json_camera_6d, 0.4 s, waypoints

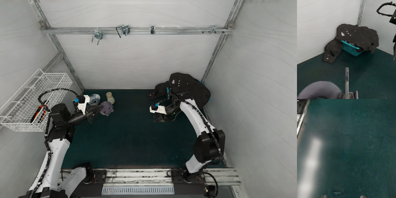R 45 122 752, -73 50 46, -10 -75 65, 32. L -264 44 681, 76 -41 50, 65 50 -57, 4. Camera 883, 0 -65 -76
{"right": {"position": [0.045, 0.122, 0.752], "rotation": [-0.675, -0.433, -0.598, -0.099, -0.749, 0.655], "gripper": 0.032}, "left": {"position": [-0.264, 0.044, 0.681], "rotation": [0.012, -0.760, -0.650, 0.647, 0.502, -0.574], "gripper": 0.004}}

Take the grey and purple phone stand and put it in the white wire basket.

{"right": {"position": [0.044, 0.122, 0.749], "rotation": [-0.668, -0.435, -0.604, -0.103, -0.749, 0.654], "gripper": 0.033}, "left": {"position": [-0.377, -0.069, 0.616], "rotation": [-0.186, -0.808, -0.559, 0.826, 0.180, -0.534], "gripper": 0.000}}
